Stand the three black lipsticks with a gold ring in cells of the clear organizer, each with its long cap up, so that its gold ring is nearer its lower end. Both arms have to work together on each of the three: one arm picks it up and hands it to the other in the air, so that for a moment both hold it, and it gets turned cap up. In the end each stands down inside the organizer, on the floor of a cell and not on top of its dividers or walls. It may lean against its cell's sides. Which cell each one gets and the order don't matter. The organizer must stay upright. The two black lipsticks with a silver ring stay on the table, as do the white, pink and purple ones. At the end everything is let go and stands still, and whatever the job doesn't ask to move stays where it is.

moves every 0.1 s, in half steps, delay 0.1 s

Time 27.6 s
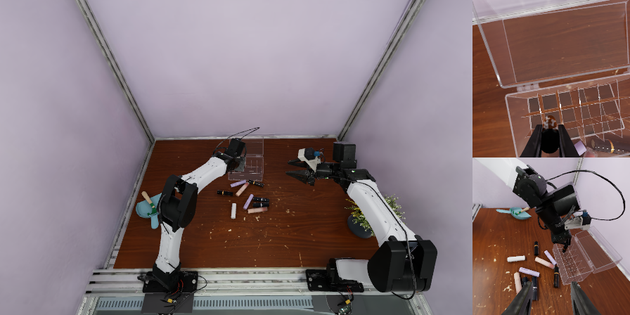C551 R543653359409528532528484595040 L495699403514578561597501477018

L501522502
L501522502
L501518502
L501516502
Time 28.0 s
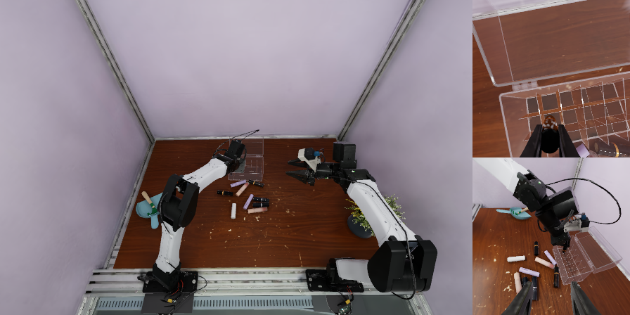C551 R543653359409528532528484595040 L495702403514578561597501477018

L501514502
L500512500
L500510500
L500508500
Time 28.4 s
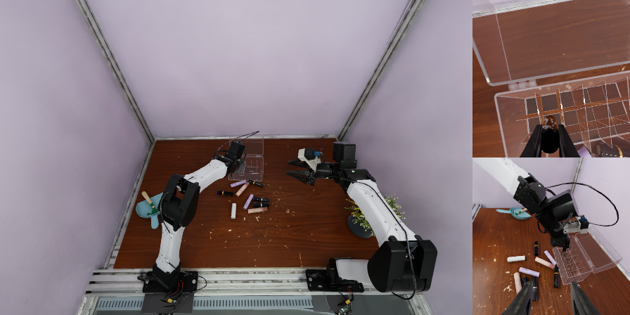C551 R543653359409528532528484595040 L495703403514578561597501477018

L500506500
L500506500
L500506500
L500506500
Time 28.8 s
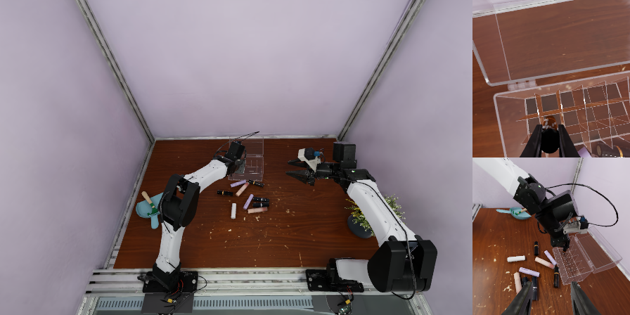C551 R543653359409528532528484595040 L495704403514578561597501477018

L500506500
L500504500
L500504500
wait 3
L500504500
L500506500
L500506500497502499515
L501504497497502499515
L501504497497502499513
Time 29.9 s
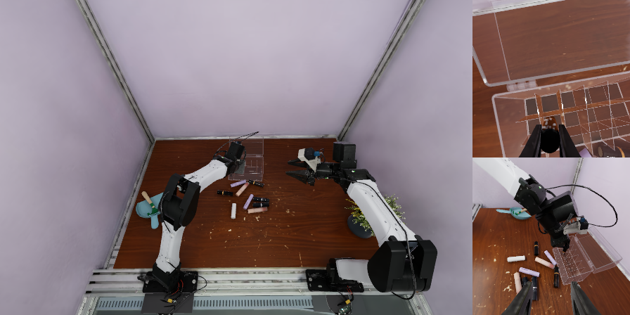C551 R543653359409528532528484595040 L494704403514578561597501477025

L503502497
L503502497
L503502497
L502486493
L501468491
L504446482499502503500
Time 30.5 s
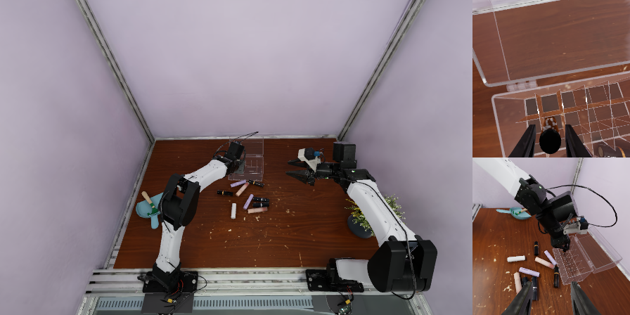C551 R543653359409528532528484595040 L494704403514578560597500476031

L508422474501504502500
L515416474503518508500
L516414473505532515500
L524422471506542519493
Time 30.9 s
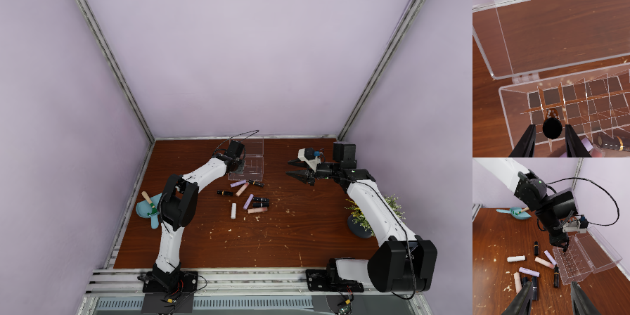C551 R543653359409528532528484595040 L493702401513581558596503474031

L528434465505548522493
L530444463504552524500
L530446463504554524500
L532446464504554524500
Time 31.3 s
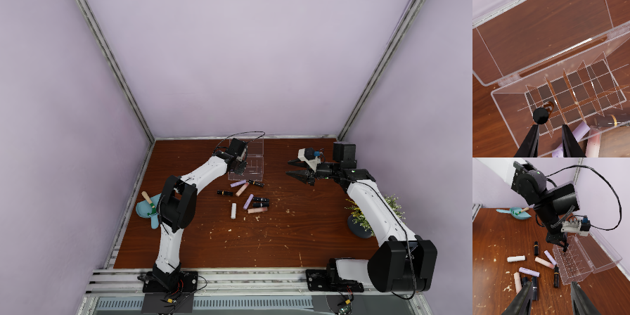C551 R543653359409528532528484595040 L496699398516583554587514453025

L532446464504554524500
L534450463504554524500
L532458464504554524500
L532468462502552525500
